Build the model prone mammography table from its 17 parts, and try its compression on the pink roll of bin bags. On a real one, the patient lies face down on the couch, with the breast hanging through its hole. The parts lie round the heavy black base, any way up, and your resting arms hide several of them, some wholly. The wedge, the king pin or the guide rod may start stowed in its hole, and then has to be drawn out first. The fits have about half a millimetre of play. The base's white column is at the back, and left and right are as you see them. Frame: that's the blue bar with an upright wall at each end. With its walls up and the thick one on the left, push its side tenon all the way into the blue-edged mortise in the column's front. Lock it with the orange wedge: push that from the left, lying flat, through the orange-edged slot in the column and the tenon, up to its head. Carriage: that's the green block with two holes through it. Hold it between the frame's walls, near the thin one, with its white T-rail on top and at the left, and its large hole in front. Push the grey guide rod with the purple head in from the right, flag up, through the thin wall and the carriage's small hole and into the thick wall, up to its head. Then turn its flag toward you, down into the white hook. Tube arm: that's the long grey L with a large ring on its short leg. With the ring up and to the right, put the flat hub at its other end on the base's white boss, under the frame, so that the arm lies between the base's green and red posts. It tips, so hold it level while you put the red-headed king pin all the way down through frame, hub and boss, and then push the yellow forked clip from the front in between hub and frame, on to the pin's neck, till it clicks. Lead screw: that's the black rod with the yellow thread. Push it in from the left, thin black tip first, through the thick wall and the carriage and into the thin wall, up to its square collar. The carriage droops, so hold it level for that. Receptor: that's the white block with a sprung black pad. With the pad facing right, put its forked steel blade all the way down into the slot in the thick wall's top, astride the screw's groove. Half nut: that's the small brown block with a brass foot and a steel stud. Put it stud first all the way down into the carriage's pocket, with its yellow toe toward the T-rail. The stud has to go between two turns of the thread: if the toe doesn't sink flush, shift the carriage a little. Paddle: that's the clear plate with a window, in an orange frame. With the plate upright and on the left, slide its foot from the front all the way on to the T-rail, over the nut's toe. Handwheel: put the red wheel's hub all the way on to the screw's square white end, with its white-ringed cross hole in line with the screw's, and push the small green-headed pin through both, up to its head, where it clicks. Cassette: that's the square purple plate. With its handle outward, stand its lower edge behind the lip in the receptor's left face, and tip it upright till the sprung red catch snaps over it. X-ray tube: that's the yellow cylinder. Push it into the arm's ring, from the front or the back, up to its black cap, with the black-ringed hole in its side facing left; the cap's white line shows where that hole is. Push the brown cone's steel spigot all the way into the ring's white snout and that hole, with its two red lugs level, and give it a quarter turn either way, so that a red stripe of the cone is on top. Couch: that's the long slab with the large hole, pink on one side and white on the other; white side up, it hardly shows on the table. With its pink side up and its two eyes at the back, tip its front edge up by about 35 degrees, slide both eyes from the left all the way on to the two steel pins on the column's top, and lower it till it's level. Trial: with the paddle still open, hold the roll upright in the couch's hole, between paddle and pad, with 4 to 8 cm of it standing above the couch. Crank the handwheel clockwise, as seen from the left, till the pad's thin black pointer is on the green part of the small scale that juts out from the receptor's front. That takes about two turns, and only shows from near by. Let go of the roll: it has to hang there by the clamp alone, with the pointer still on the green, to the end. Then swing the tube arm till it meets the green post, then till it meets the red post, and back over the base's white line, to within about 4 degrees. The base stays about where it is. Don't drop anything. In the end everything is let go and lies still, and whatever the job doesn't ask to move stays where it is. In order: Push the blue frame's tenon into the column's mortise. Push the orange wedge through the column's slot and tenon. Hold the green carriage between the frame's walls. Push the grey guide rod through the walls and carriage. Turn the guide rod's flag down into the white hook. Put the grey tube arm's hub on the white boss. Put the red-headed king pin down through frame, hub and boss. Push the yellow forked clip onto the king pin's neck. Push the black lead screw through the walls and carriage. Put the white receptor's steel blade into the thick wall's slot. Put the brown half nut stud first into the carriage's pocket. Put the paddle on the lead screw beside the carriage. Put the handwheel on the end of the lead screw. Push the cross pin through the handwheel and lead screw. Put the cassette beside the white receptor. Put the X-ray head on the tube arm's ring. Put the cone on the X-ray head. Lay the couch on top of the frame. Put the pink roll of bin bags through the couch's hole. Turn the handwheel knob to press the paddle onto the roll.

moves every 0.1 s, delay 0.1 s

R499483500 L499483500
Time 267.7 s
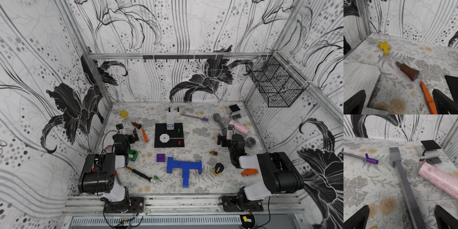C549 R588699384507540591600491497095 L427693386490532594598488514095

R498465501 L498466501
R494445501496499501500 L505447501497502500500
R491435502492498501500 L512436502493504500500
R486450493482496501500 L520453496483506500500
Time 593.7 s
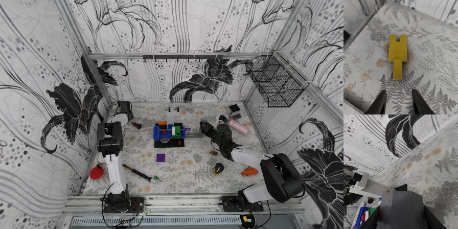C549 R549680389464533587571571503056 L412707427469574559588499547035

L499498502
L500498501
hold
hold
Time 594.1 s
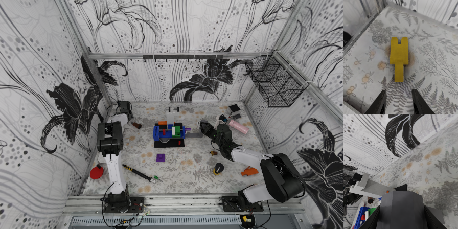C549 R549680389464533587571571503056 L412707427468573560588500548035

hold
L499509502498500499500
L497517505
L497520505497500499500
L496521503497500499500
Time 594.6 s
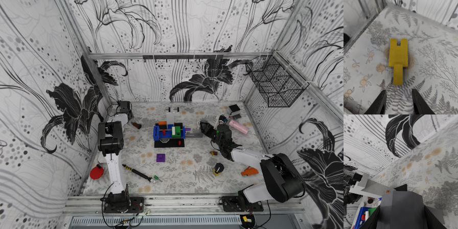C549 R549680389464533587571571503056 L411708429468573560588499548035

L497515504
L497510506
L498507507
L498508506
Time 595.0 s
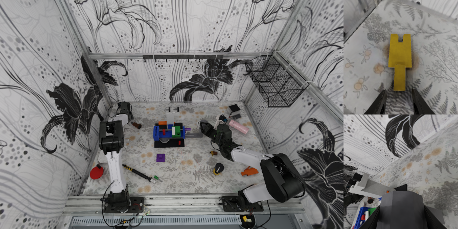C549 R549680389464533587571571503056 L410714430468575558587500548035

L498508506
L498509505
L498508505
L500507503
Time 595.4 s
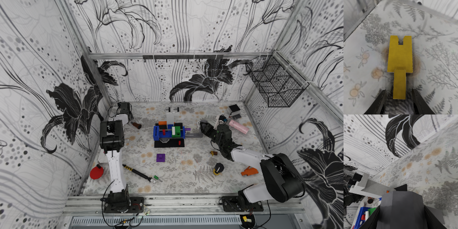C549 R549680389464533587571571503056 L409715432467575558587500549035

L501504502
L501503501499502499464
L502502501499502499464
L502503501499502499483
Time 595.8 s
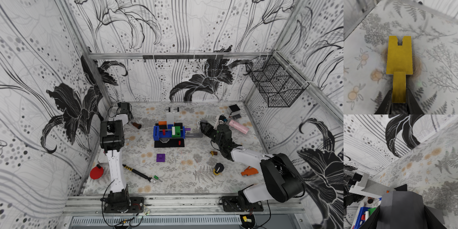C549 R549680389464533587571571502056 L408716432467575558587500549017

L502504499499502499483
L502504499499502499483
L502503499
L502503499
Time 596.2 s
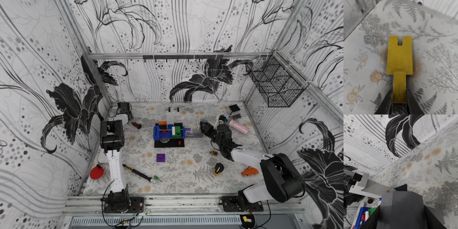C549 R549680389464533587571571502056 L408716433468575558587500548017

L502503499
L502502499
L502502499
L501502499
L501502499
L501502499
L501502499
L501502499
L501502499
L501502499
L501502499
L501492500
L501481501
L506462501
L510444501
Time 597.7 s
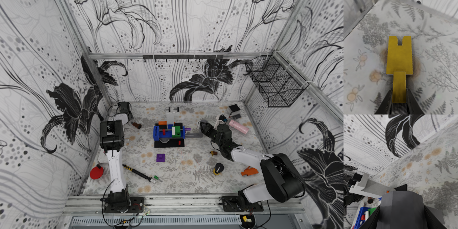C549 R549679389464533587571571502056 L409716433469576557588500548017

L527434500501499502490
L542425499503498504490
L536433500505497504490
L533441497506496505490
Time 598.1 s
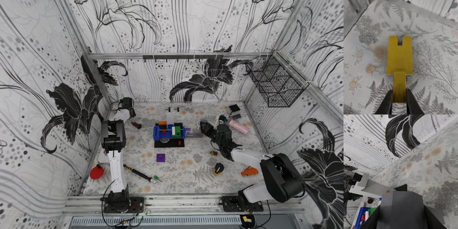C549 R549679389464533587571571502056 L418707432471579554589502545017

L526451492506494505490
L522453490505492506490
L515454494507493505490
L520450493509495505490
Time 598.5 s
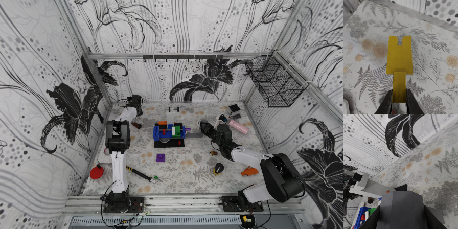C549 R549679389464533587571571502056 L428703431470580552590505544017

L523447490510497505490
L528445486510497506490
L517453488509496505490
L519459485508497505490
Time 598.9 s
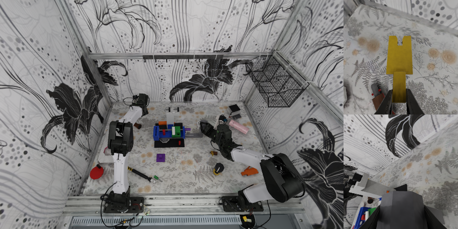C549 R549679389464533587571571502056 L438697428469578554590507542017

L519463480508498505490
L522462475507499506490
L515460483509498505490
L518457483510499504490
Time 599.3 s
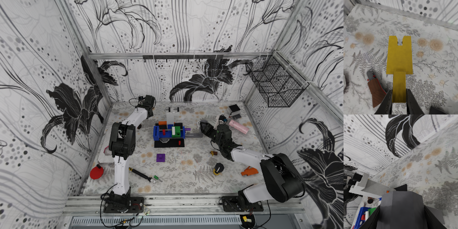C549 R549679389464533587571571502056 L449694422468577556592510538017

L518460478510500504490
L520462472510501504490
L513462481510499503490
L515461482512500502490
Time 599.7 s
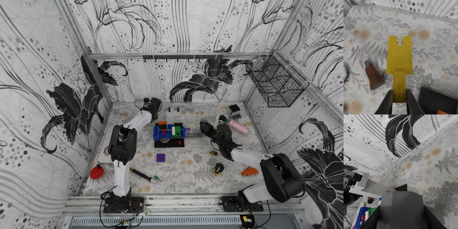C549 R549679389464533587571571502056 L458691414470576558594513532017

L516463478512501502490
L517465470511502503490
L511464480512500502490
L513464479513501501490
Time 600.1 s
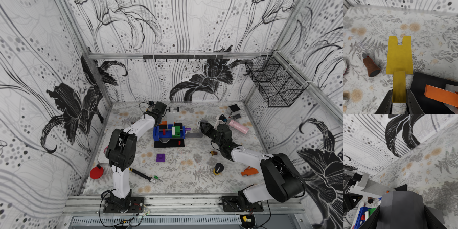C549 R549679389464533587571571502056 L464689407471575560595515527017

L512468475512501501490
L512470467512502502490
L509469478512500501490
L509469477513501500490
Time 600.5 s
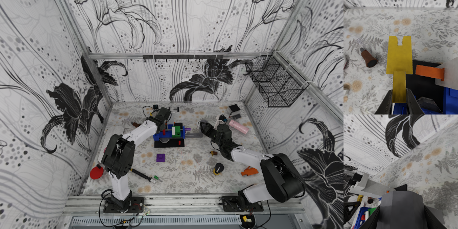C549 R549679389464533587571571502056 L471687398475573564597516520017

L508472474513502500490
L507475465512503501490
L505473476512501500490
L506474476512501499490
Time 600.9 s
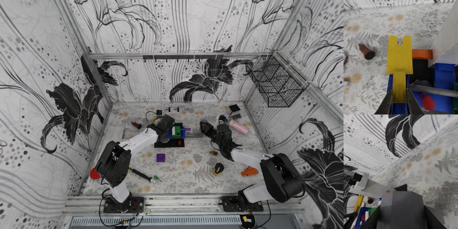C549 R549679389464533587571571502056 L477686386479570568598518511017

L504478473512501499490
L503483464511502499490
L503480474511501498490
L502482476512501497490
